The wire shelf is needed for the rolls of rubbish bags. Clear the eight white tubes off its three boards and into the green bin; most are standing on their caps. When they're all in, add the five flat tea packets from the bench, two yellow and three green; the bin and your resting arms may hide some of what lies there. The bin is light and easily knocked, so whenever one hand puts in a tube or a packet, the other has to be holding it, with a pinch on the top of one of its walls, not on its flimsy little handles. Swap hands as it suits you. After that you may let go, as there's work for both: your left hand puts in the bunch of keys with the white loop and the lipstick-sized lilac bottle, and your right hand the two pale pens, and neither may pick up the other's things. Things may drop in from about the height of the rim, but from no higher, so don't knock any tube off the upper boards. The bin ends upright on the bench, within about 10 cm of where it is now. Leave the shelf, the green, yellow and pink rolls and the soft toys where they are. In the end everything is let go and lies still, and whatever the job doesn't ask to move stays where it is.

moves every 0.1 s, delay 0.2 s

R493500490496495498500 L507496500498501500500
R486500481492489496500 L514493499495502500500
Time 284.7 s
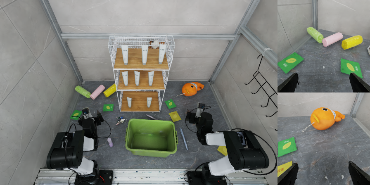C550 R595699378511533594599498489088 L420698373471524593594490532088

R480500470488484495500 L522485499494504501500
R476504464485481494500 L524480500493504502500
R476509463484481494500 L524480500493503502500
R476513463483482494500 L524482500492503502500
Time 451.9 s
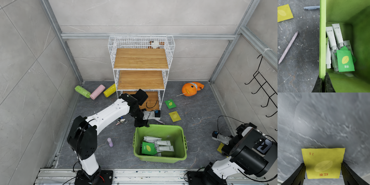C550 R632721319499600503568499573062 L513687342549586487495488401003

R495508499
R492500496499499503490
R490493494498499504490
R490493494498499504490
R492487496498499503490
R494483498
R496479499500499502490
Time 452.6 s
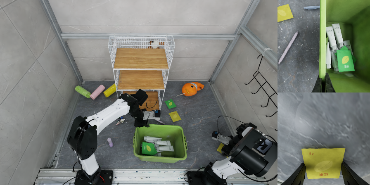C550 R631721318498600503568499573062 L513687342549586487495488401003

R499478502
R500478502
R500480502502499500490
R500480502
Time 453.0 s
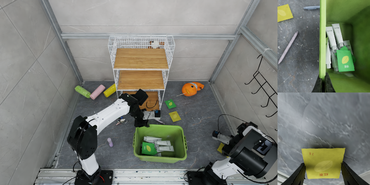C550 R631718318497600501568502574062 L513687342549586487495488401003

R500480502502499499490
R500482502
R499485502
R499487502
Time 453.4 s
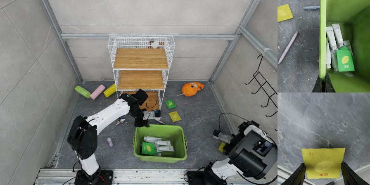C550 R631715318497600502568501574062 L514687342549586487495487401003

R499488502
R500488502
R500489502
R500490502
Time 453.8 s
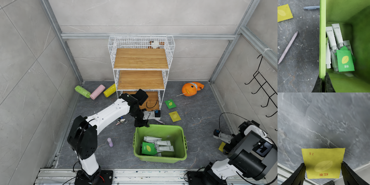C550 R631715318497600502568501574062 L514687342549586487495487401003

R499494501
R498498500
hold
hold
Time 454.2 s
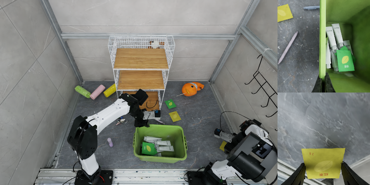C550 R631712318498600503567499574062 L514687342549586487495487401003

hold
hold
R490495500501499502490
R480490497500498503490 L500500499
R469484495500497505490
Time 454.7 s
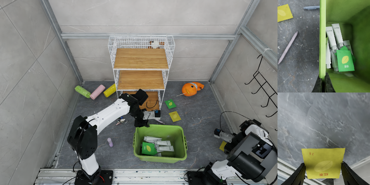C550 R631712318498600502567500574062 L514687342549586487495487401003

R463482491499497506490
R460482489498498507490
R458482488498499507490
R457481488498499507490
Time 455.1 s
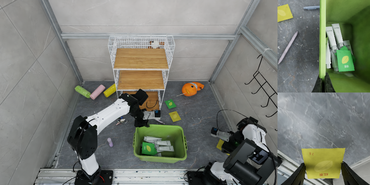C550 R623706319496600505561499579062 L514687342549586487495487401003

R458480489498499506490
R459479490498499506490
R460478492499500505490
R461478494499500505490
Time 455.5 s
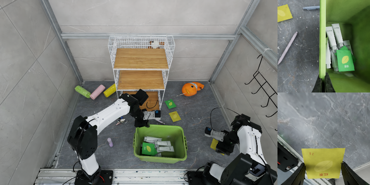C550 R610699317491599506555500583062 L514687341549586486495487401003

R462478494499501505490
R463478495499502505490
R463478495500502504490
R463479496500502504490
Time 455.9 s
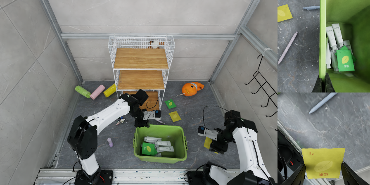C550 R597691317488599507548499588062 L514687341549586486495487401003

R463479497501502504490
R464480499501503504490
R463480501501503503490
R462481503502503503490
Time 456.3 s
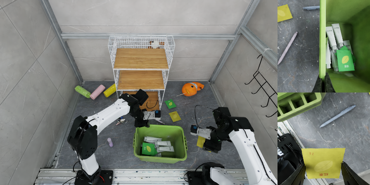C550 R584684316484598509541498591062 L514687341549586486495487401003

R461482505502502503490
R461485506502502503490
R461487508502502503490
R474492509502505502490
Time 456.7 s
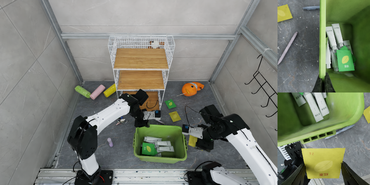C550 R571677315479597511533496594062 L514687341549586486495487401003

R473493512503504502490
R467493513504502502490
R470494513505501502490
R466495515506501504490
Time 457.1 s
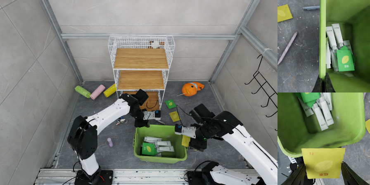C550 R561673314477597509529498596062 L514687341549586486495487401003

R464496516506501505490
R467496515506500505490
R462500517506499507490
R458503517506497510490
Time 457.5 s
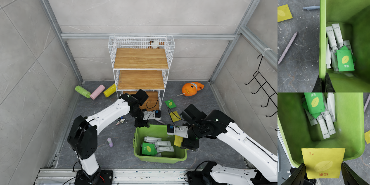C550 R551672315474596509523497597062 L514687341549586486495487401003

R463503516505498509490
R468513514503498510490
R474521511502498511490
R477525508501497510490
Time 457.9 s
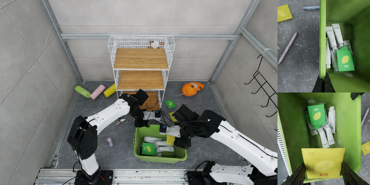C550 R542672317468594510518495598062 L514687341549586486495487401003

R485521507501498508490
R490513508502499507490
R495511507502501505490
R498511506501502504490
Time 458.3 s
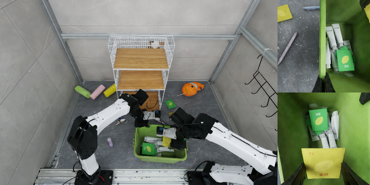C550 R538679317464593507516498599062 L514687341549586486495487401003

R499510507501502503490
R500510507501502503490
R500510506501502502490
R501510505
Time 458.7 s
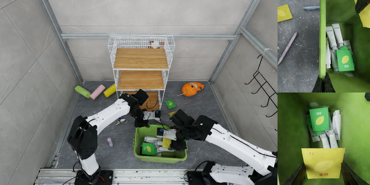C550 R539683316462592506515499599062 L514687341549586486495487401003

R500508505
R498506506501502503490
R497504507501502503490
R496503507501501503527
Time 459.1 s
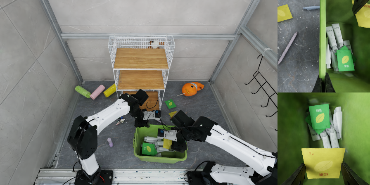C550 R540685316462593506516500599062 L514687341549586486495487401003

R497503507501501502527
R497504506501501502523
R497504505
R498503503
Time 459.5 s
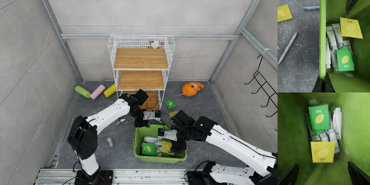C550 R540685317461592506516500599086 L514687341549586486495487401003

R499501503
hold
hold
hold
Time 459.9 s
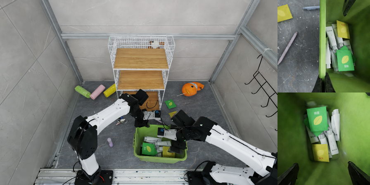C550 R539685318460591507517499599087 L514687341549586486495487401003

hold
R509491498502502502500
R519480497505505504500
R527470501507507507500
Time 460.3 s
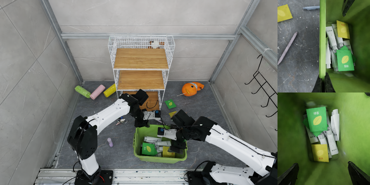C550 R539685318460591508517499599087 L514687341549586486495487401003

R530465504508508509500
R527470515504510508500
R521473524502511506500
R515478533500512505500
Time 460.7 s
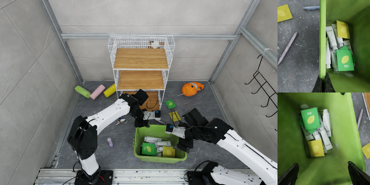C550 R547678320454587518527494596087 L514687341549586486495487401003

R511482536498511504500
R507488525498507503500
R505490527497508502500
R506491531497509501500
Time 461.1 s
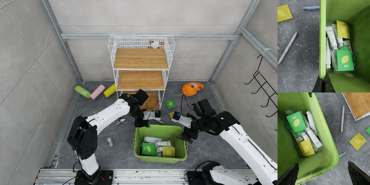C550 R554673332454586525542496590087 L514687341549586486495487401003

R504491527498508501500
R506496530498510501500
R506498532497511500500
R505495530498510501500
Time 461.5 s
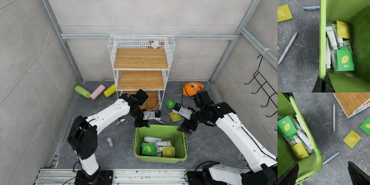C550 R556673341457587524550501587087 L514687341549586486495487401003

R505499534499511500500
R507502536498513499500
R506500530499511499500
R507504534499512497500
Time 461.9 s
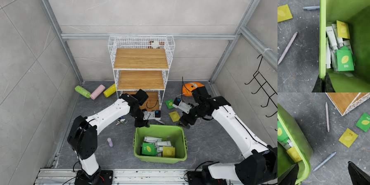C550 R558675349459588524557505582087 L514687341549586486495487401003

R508507535499513496500
R507503530500511497500
R509507534499513496500
R509509535498514495500
